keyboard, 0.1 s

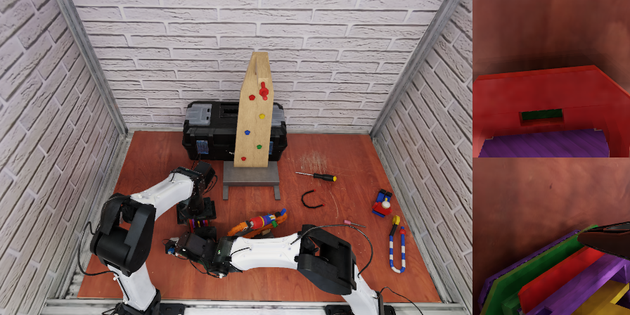R -108 834 348, -30 68 67, 0 -70 71, 0. L -121 841 401, 0 100 0, 98 0 18, 77. Camera 887, 1 78 63, 100 -1 0

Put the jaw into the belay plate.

L> d1 s1
